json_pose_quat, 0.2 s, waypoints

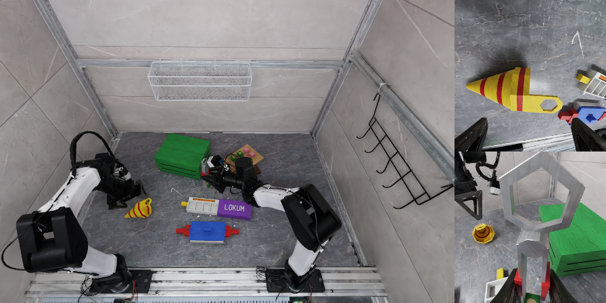R 346 18 166, 37 90 -23, 92 -38 -2, 29. L 261 298 112, 8 -32 -94, 30 -90 33, 88. Camera -138 -54 877, 65 -1 -76, -1 -100 1
{"right": {"position": [0.346, 0.018, 0.166], "rotation": [0.349, -0.657, -0.431, -0.511], "gripper": 0.029}, "left": {"position": [0.261, 0.298, 0.112], "rotation": [0.166, 0.974, 0.155, 0.015], "gripper": 0.088}}

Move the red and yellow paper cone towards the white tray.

{"right": {"position": [0.323, 0.052, 0.141], "rotation": [0.383, -0.603, -0.482, -0.508], "gripper": 0.018}, "left": {"position": [0.259, 0.297, 0.114], "rotation": [0.152, 0.978, -0.123, 0.071]}}
